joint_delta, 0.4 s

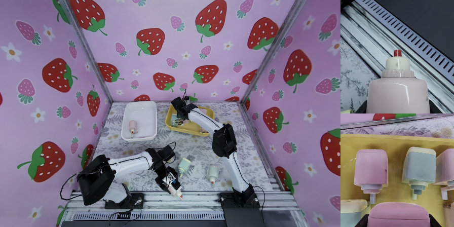R joints 35 136 125 -50 33 40, 513 -54 130, 64 -20 -74, -24 -97 6, 56. L joints -53 83 43 -43 42 81, 52 48 86, -49 -48 -73, -69 72 -1, 55. Camera -115 57 889, 64 0 -77, 0 -100 -1

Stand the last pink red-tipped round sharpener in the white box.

R498488396622492495488 L569470598343507523489
